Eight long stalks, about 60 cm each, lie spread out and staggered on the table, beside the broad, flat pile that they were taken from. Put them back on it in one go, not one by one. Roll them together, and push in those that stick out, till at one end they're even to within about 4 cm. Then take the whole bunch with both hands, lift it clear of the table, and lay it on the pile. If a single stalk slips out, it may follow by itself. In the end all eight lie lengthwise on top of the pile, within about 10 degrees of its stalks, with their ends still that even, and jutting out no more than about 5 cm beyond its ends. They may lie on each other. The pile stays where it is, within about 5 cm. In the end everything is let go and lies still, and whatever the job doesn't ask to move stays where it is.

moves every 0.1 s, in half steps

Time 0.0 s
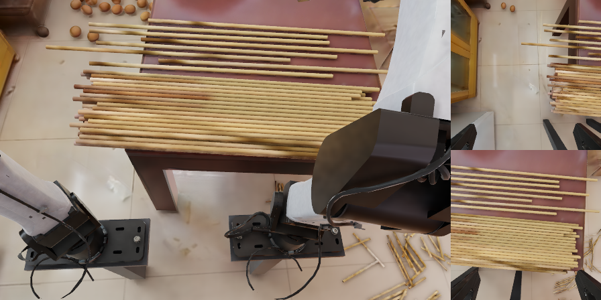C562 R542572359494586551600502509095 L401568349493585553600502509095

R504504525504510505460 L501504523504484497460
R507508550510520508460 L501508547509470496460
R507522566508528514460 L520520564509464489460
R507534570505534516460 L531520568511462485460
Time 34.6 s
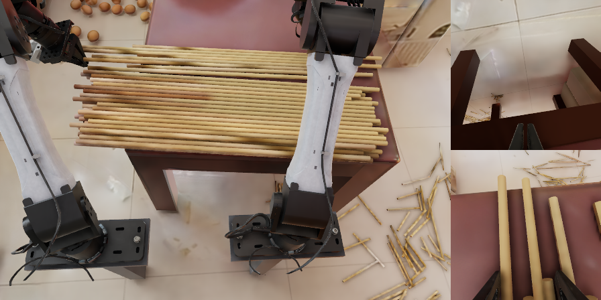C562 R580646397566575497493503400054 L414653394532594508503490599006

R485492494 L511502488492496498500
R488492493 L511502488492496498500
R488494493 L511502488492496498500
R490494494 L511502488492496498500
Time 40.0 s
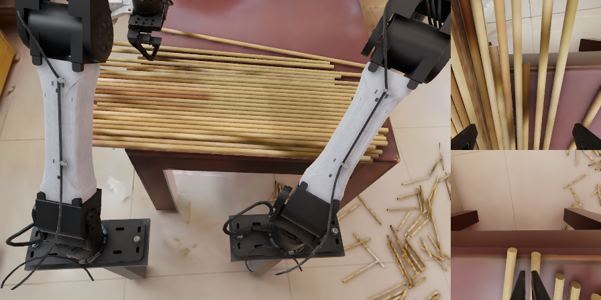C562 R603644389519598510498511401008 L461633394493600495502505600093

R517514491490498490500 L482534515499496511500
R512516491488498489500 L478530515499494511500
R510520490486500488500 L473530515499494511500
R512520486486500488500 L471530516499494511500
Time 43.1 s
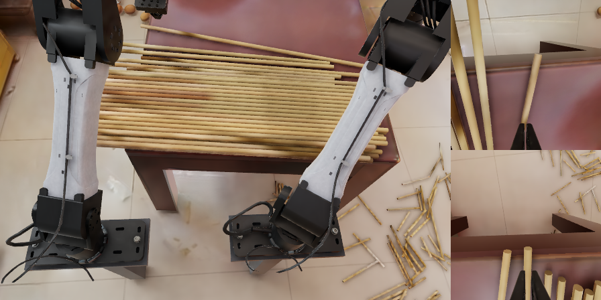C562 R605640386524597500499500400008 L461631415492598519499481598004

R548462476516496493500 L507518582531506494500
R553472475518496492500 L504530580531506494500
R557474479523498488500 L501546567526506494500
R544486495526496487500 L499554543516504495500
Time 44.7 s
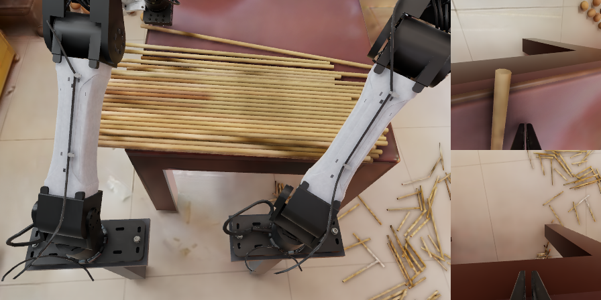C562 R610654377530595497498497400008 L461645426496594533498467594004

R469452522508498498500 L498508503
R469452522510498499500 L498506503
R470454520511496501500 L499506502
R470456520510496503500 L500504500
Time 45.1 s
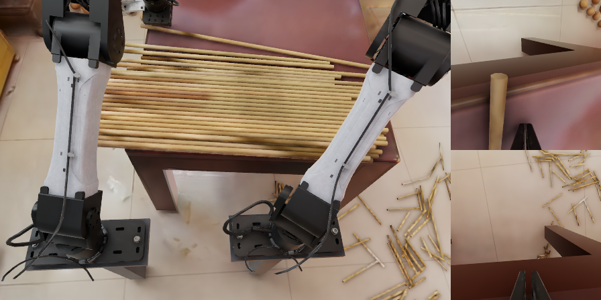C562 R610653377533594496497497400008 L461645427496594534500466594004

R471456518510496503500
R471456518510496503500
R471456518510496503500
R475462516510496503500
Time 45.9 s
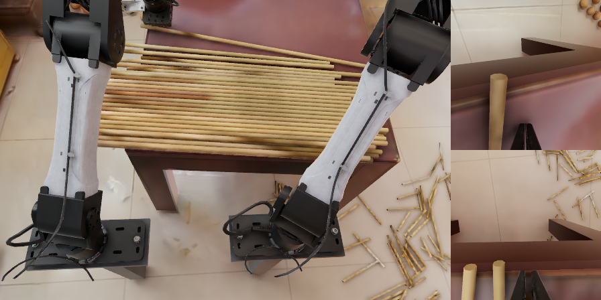C562 R604648380529596501501501400008 L461645427496594534500466594004

R517498498
R513496501
R513496501
R513498501
R512498500
R509498500
R504498500
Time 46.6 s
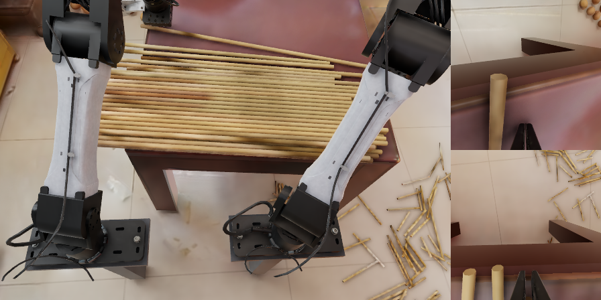C562 R605648379530595501500501400008 L461645427496594534500466594004

hold
hold
hold
hold
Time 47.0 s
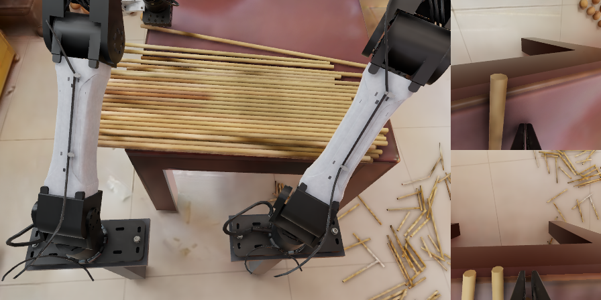C562 R606648379531595501500501400008 L461645427496594534500466594004

R493498501497500498500 L499502493496500500500
R488498500495500497500 L501502487493500501500
R484498500495500497500 L499502481491500500500
R476498505495500497500 L499502477490500501500
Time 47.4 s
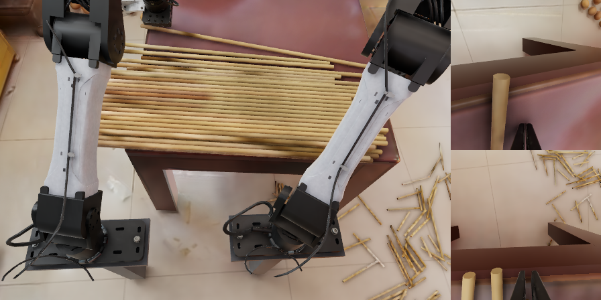C562 R606648379533594500499500400008 L461645426496594533500467594004

R469498506494500499500 L501502469488500500500
R465500501493500501500 L500502459484500500500
R464500498492500502500 L500502447479500500500
R463500496490500501500 L497502436475500500500
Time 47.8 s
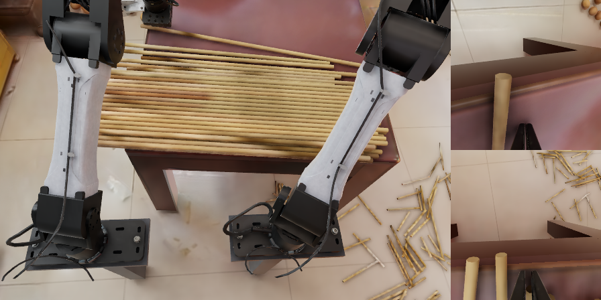C562 R602648380533594498499498400008 L461645426496594533500467594004

R457500495489500503500 L498500426472500501500
R452500496489500503500 L496500420470500500500
R447500496489500503500 L499498419470500500500
R446500495488500505500 L497496423472500501500
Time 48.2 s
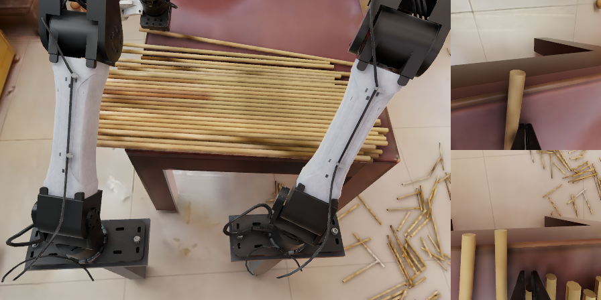C562 R596648381533594495499494400008 L461646420496597525500475597003

R444500494488502505500 L500496427474500502500
R445500492488502505500 L498494430475498500500
R444500494490502506500 L497494436477498501500
R444500494490502506500 L497492439479498500500
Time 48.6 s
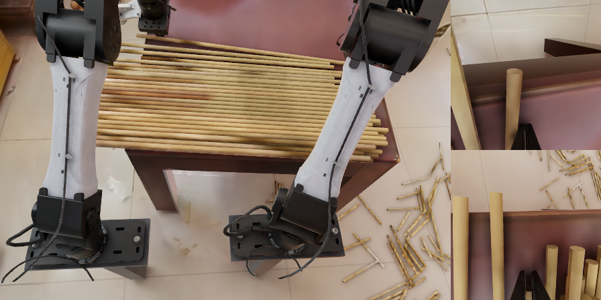C562 R588648381531595491499491400008 L460646415496598518500482598003

R443500491490502506500 L498492442479498500500
R441500490492502507500 L499490444481498501500
R443500491491502509500 L500490450484500500500
R444500489491502509500 L499490452484500500500
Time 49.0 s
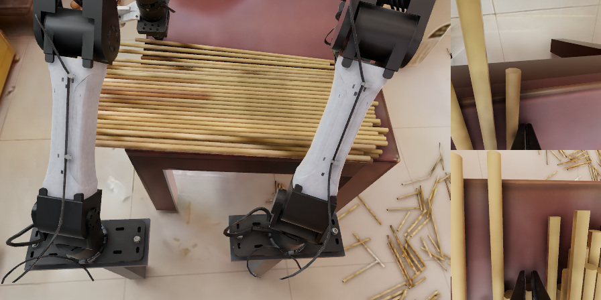C562 R581648381531595489499489401008 L460646411496599514500486599003

R447500489491502509500 L501490457487500499500
R448500491492502510500 L502490464488500500500
R459500491492502510500 L501490466488500500500
R463500493495502509500 L501488469489500499500
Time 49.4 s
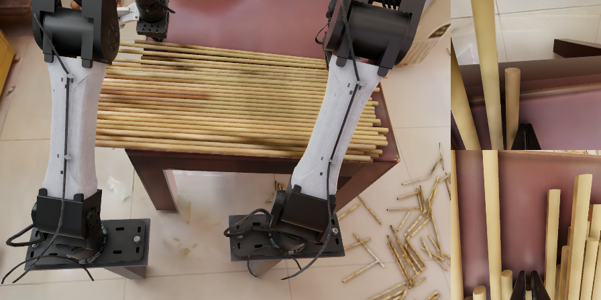C562 R577648381530595487499487401008 L460646410496599512500487599003

R465500492495500509500 L501488469491500500500
R467500493495500509500 L501488473493500501500
R463500493493500508500 L502488480
R464498491493500508500 L501488489
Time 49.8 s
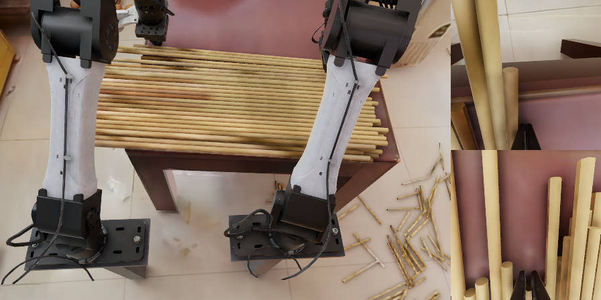C562 R574648381529595487498487401008 L460646406495600507500493600003

R468498491493500508500 L503488499
R470500492495500509500 L503488504
R470500492495500509500 L502488508
R474500493495500509500 L501488510
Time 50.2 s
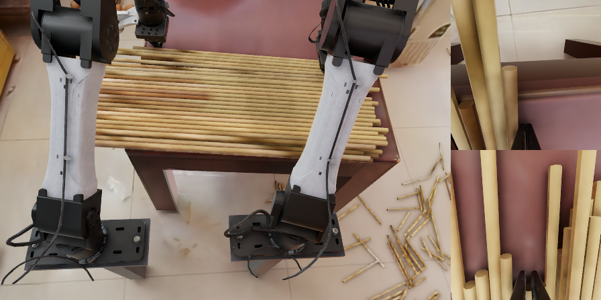C562 R572648381528595486498486401008 L460646405495600505500495600003

R475498491493498508500 L501490510
R480498491494498506500 L500490512505498498500
R480498491494498506500 L500490512
R482498492494500506500 L500490512
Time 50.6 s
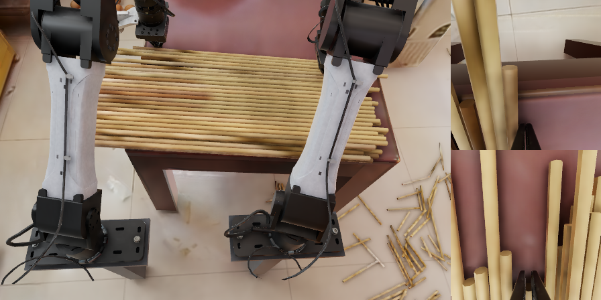C562 R571648381527595486499486401008 L460646405495600505500495600003

R482498492494500506500 L500490512
R483498493495500504500 L500490512
R489498499 L500492512
R496498500 L501492510
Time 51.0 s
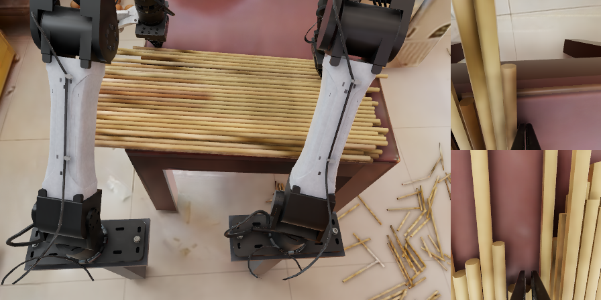C562 R569648380526595484499484401008 L460645405496600506500494600003

L500494509
L499496506
L500498504
hold
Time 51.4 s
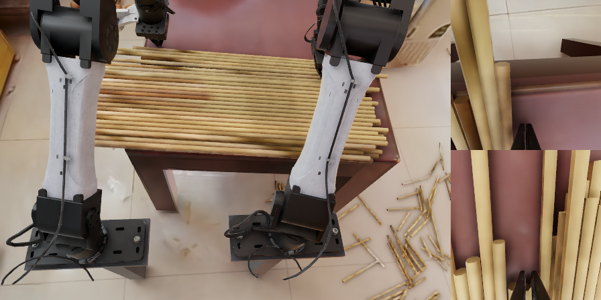C562 R569647380525595484499484401008 L460645406496600508500492600003

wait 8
R507496504 L498490499
R513490505 L496478500497500501500
R519472506499498502500 L494454503
R522462501495498502500 L491438504
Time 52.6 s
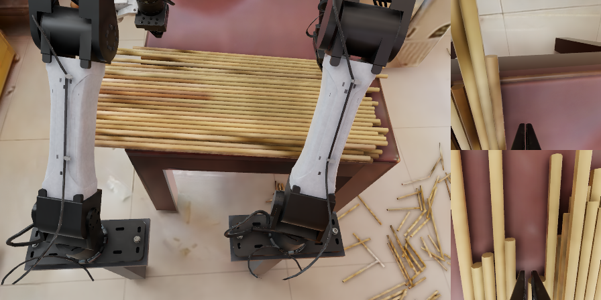C562 R570644383526596487499487401008 L461638410496599512500488599003

R524452498494498503500 L491450495493502501500
R520452493492498502500 L488476484487502502500
R511464485489496503500 L471510458477502501500
R504474481489496503500 L455524445472504501500
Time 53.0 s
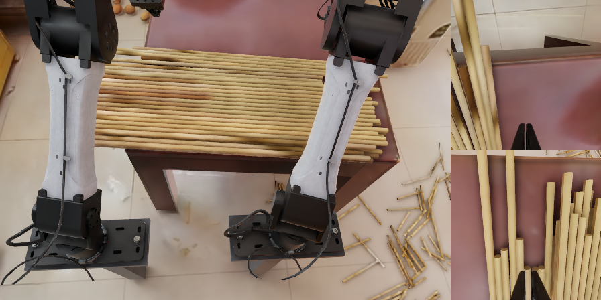C562 R573635385526596488497489401008 L460627411497599515499485599003

R515490481492494502500 L435526436470504497500
R528496486495494502500 L423518429471504498500
R539498492499494502500 L425502429475506495500
R557496497504494500500 L427490430478508495500
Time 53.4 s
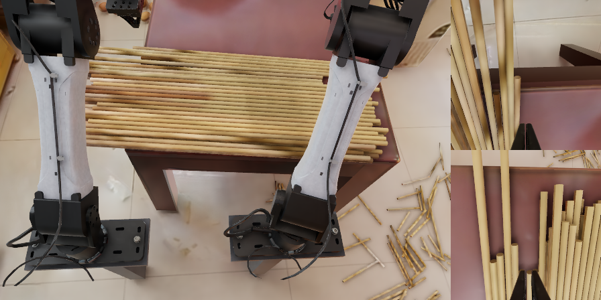C562 R576634383525596487498487401008 L449629404498600504498496600003

R571494503509494500500 L431490432481508494500
R577492509513494498500 L433500431479508493500
R584490514515494497500 L432510425476508494500
R584492517517492498500 L431514427474508493500
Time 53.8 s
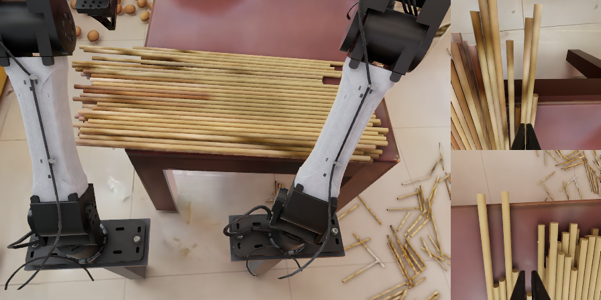C562 R589633383526596491497492400008 L436626397502600499498501600003

R579494519517490498500 L435514427477508492500
R582504521517490498500 L433516426477508492500
R582512521514492499500 L433520424477508492500
R578516525514492499500 L440520430477508492500
